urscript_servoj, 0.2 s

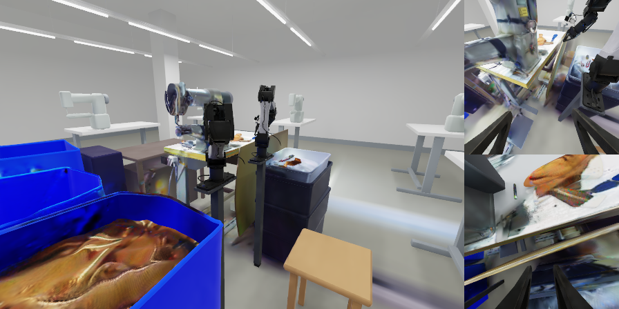R joints -75 103 69 -39 -38 -51, 202 -567 100, 66 -6 -75, -26 -95 -15, 34. L joints -49 32 21 -11 15 6, 147 2 184, 39 -84 -38, -91 -43 0, 91. Camera -524 910 369, 53 -81 -26, -84 -55 0
servoj([-1.3096, 1.7993, 1.2108, -0.6807, -0.6549, -0.8838]) # right
rq_move(160) # right
servoj([-0.8608, 0.5606, 0.3620, -0.1907, 0.2607, 0.1009]) # left
rq_move(2) # left

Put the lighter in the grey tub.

servoj([-1.2121, 1.7872, 1.1563, -0.4372, -0.7483, -0.8224]) # right
rq_move(162) # right
rq_move(0) # left
